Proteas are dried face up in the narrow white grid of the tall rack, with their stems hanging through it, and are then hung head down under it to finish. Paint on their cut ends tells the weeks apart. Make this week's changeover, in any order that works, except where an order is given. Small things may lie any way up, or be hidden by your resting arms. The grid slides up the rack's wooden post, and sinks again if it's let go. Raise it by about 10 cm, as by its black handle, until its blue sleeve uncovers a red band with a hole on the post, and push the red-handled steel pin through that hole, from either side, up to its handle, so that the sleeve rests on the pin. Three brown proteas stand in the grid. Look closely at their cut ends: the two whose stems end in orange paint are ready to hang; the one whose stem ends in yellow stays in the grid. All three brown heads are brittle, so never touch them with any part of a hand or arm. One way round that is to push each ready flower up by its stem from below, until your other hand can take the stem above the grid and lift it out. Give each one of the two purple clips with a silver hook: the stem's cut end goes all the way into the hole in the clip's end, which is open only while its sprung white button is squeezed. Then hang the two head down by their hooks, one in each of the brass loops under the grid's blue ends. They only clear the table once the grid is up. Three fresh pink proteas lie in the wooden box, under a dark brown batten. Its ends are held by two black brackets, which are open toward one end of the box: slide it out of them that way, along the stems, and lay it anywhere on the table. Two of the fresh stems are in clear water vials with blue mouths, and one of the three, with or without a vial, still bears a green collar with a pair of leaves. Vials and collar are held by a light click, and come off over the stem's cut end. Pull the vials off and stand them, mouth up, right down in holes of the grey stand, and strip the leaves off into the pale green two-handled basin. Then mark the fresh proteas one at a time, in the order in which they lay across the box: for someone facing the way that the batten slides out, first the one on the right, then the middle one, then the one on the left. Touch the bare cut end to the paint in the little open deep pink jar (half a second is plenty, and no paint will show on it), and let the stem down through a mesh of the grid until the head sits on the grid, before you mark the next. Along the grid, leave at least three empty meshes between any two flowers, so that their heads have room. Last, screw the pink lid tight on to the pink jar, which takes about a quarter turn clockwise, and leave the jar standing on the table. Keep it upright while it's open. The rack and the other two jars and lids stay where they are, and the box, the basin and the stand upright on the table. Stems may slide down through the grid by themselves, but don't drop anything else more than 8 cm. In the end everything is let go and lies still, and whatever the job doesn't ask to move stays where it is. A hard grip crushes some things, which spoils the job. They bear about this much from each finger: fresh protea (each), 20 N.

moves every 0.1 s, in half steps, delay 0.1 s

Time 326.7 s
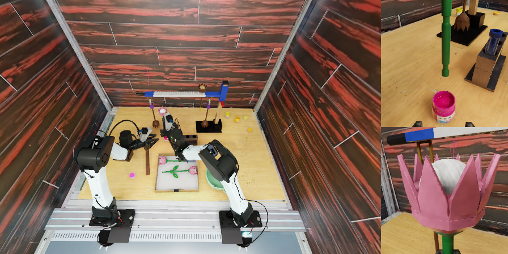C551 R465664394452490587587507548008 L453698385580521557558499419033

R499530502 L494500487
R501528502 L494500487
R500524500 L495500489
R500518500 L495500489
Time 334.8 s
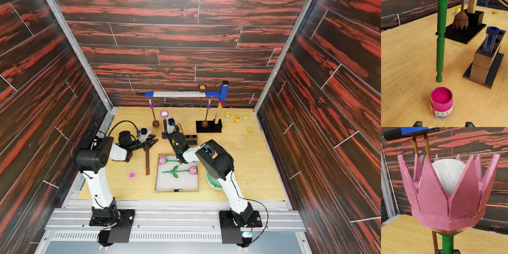C551 R467665394453483587587510549008 L453698383580522556558499418033

R503460497506500505500
R503464497506500505500
R503464497506500505500
R504462499506500505500
R503464497506500505500
R504462499506500505500
R503462497506500505500
R503464497506500505500
R503464497506500505500
R503464497506500505500
R503464497506500505500
R503464497506502505500
R503464497504502505500
R504464499
R504464499
R504466499
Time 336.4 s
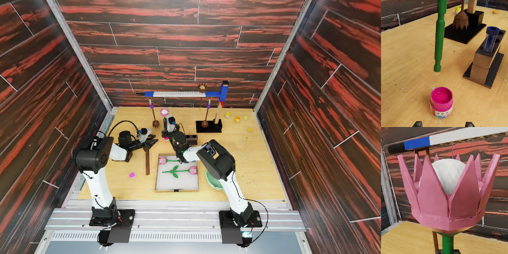C551 R467664394453482586586510549008 L453698383580522556558499418033

R504468499
R504470499
R502472499
R500482500
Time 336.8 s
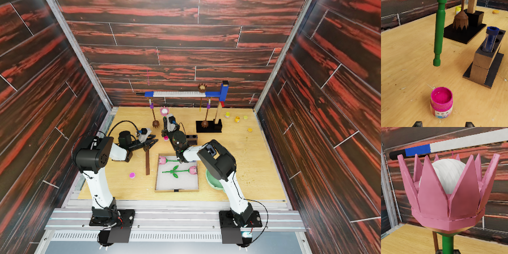C551 R467661394453480586586510549008 L453698383580522556558499418033

R498492501
R498496501
R498496501
R504484505 L507488502498500499500
R509472510499502498500 L514476506494498495500
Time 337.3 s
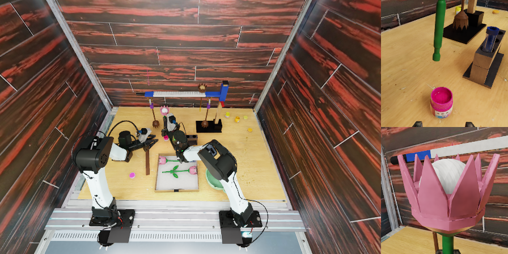C551 R467661394453480586586511549008 L453698383580522556558499418033

R525438520501506496500 L526452515489496491500
R540410529501510496500 L532436524483494486500
R545396532500510494500 L533442526483494486500
R545402530500510492500 L528456523486494488500
